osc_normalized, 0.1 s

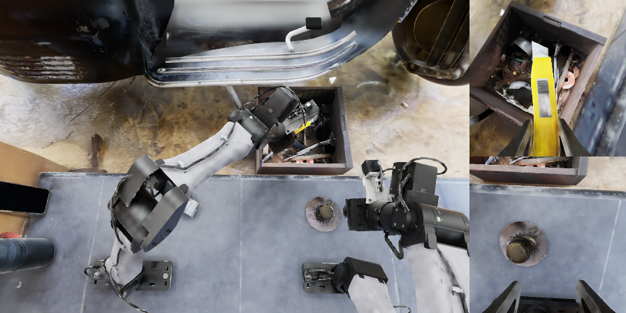R 160 -290 278, 19 1 -98, 5 -100 0, 60. L 376 -135 237, 28 -50 -82, -89 -45 -3, 28. Camera 88 1 937, 30 1 -95, 1 -100 -1

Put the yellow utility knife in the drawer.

[0.000, 0.000, 0.000, 0.000, 0.000, 0.000, -0.29, 0.026, -0.031, -0.053, 0.010, 0.008, -0.048, 0.63]
